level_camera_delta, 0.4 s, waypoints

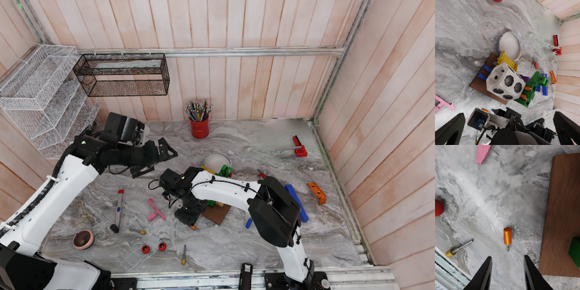R -95 793 312, -10 99 -6, 54 10 84, 34. L -177 598 423, 52 76 40, 80 -59 8, 99. Camera 858, 0 77 63, 100 1 0

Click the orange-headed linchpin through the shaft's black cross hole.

R498507500499496494501 L421530432546542554501
